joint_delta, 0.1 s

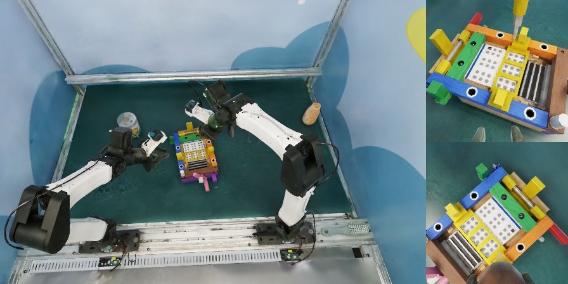R joints 35 100 88 -50 -12 -21, 333 -36 186, 26 42 -87, 86 -52 0, 34. L joints -17 74 33 -2 35 25, 282 115 126, 40 -73 -55, -86 -50 3, 20. Camera -196 -40 946, 54 -3 -84, -5 -100 0

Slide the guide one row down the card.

R506500480528495498489 L532465365796581410499
